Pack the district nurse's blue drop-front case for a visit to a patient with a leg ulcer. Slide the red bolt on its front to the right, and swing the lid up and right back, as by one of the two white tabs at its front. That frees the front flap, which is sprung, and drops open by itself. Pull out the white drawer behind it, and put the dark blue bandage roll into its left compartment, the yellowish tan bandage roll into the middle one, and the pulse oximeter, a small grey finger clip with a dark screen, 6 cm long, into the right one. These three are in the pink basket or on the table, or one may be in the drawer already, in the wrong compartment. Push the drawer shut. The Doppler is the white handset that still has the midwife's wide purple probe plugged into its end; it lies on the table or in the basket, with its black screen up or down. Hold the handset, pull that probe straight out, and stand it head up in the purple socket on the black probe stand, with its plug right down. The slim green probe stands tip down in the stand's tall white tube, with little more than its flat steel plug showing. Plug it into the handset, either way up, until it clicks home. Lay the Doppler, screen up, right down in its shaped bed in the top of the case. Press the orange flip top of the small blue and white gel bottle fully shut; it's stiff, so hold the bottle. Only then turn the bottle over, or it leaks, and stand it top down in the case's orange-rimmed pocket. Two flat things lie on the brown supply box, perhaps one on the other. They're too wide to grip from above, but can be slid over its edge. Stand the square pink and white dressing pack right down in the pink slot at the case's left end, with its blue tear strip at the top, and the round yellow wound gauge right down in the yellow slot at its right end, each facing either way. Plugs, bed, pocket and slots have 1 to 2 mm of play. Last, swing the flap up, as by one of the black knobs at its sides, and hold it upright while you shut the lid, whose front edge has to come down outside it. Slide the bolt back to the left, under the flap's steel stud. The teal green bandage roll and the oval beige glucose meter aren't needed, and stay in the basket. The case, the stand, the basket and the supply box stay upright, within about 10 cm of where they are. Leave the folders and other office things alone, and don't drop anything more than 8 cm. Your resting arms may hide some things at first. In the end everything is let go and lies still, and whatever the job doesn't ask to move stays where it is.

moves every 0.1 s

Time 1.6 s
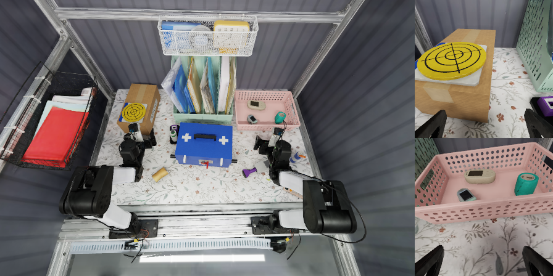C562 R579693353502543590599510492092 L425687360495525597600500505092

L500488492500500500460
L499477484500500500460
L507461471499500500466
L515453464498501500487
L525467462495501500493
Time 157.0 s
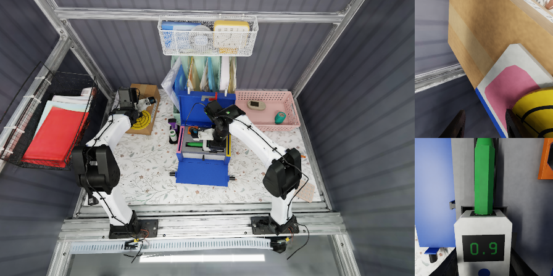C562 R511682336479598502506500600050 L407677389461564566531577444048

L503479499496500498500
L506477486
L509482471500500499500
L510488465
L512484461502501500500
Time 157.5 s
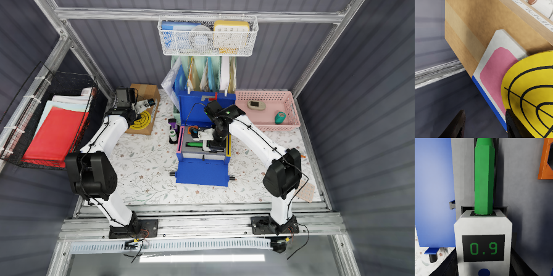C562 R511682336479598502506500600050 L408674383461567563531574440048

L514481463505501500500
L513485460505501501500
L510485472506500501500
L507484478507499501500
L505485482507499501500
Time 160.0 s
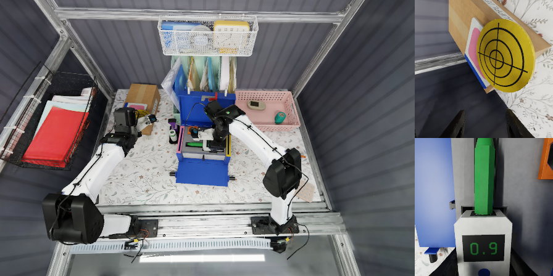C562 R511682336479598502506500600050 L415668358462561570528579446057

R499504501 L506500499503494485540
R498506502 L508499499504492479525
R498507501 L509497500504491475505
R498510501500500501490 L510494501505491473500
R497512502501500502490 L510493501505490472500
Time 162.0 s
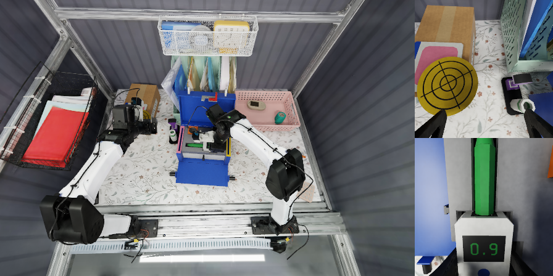C562 R511686336475597503506498600050 L436667360508568573600494495092

R501503498 L527504504501492471500
R501503498 L528503504501492471500
R501502498 L528502504502492471500
R501502498 L528501505502491472500
R501502498 L527500505502491472500
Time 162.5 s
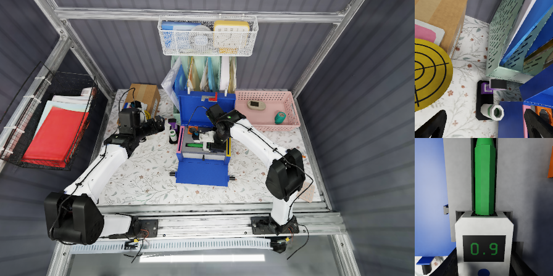C562 R511687336475597503506498600050 L445669361520563575592462508092

R500502499 L525497506503491472500
R500502499 L522498506503490472500
L520498505503489472500
L519497505504489472500
L517496505504488473500
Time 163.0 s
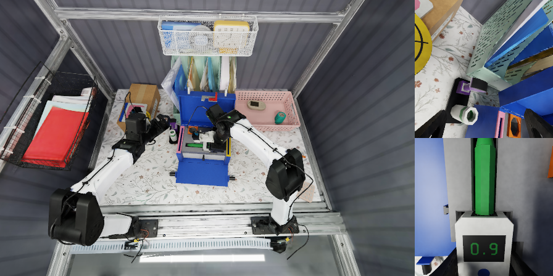C562 R511687336475597503506498600050 L452671361527554580573434520092

L514494506504487474500
L510493506504486475500
L506494506504484475500
L500497504503482477500
L497497504502481478500
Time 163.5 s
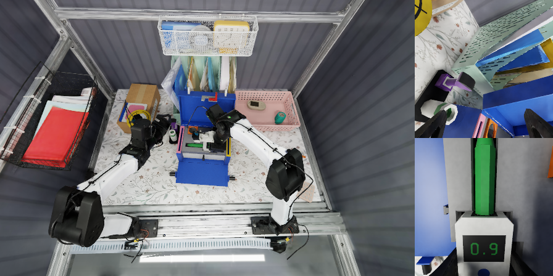C562 R511687336475597503506498600050 L455671361527544586546416529092

L491496503501480479500
L487496503501478480500
L479497500499477483500
L474496498498476485500
L466495497496475488500
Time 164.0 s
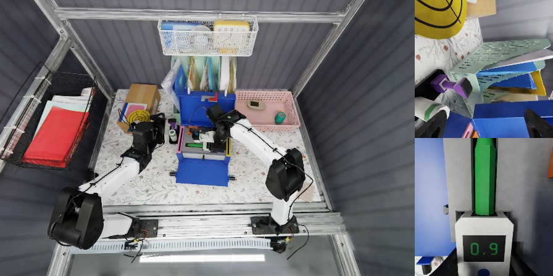C562 R511687336475597503506498600050 L450669362513540591516409538092

L460497495493474490500
L453500493490473493500
L448498494489472495500
L445494493489472496500
L446495492488472497500
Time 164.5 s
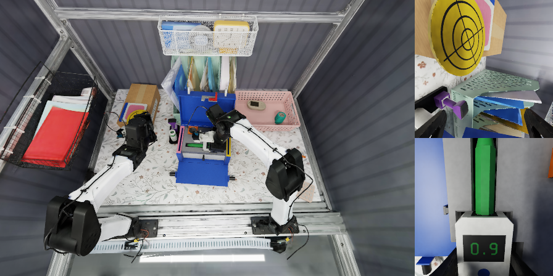C562 R511687336475597503507498600050 L434667360488547587492412546092

L447496491487473498500
L448496491486473498500
L455509493487477499500
L462524495488481500500
L477540494493488503500
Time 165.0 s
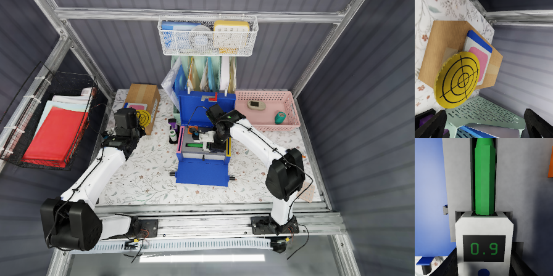C562 R511687336475597503507498600050 L418663360466554577474416547092

L488542495500493506500
L493538497507496509500
L494528503513497511500
L493512514515499511500
L491501520514500510500
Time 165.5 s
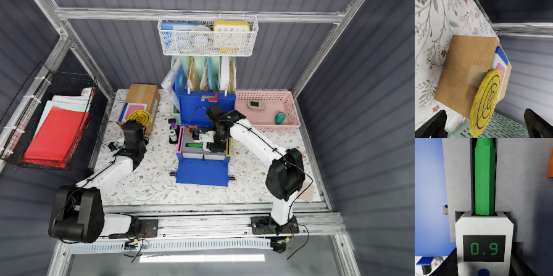C562 R511687336475597503507498600050 L415678358459546579478411540092

L489493522513500509500
L491493518509500508500
L489498513505499507500
L490502510503500507500
L490504509501500506500
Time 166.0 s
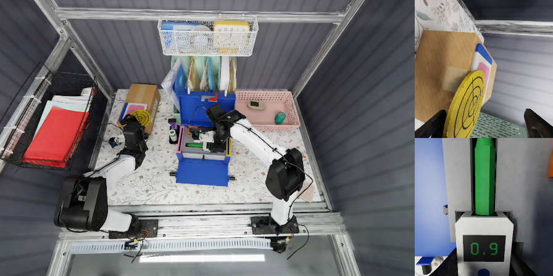C562 R511687336475597503507498600050 L413675364457532584482405527092

L490505508501500506500
L491507508500500506500
L493507507499501506500
L495508505498501505500
L497507503497501504500
